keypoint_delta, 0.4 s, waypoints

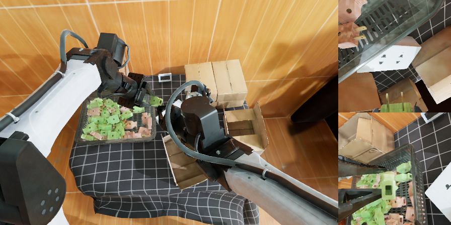R -29 456 273, -52 46 72, 69 72 4, 37. L -81 477 330, 50 84 19, 35 -40 85, 28. Camera 628, -3 86 51, 100 4 0

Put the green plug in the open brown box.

R495489505502496501494491503 L493486492492507484512486532
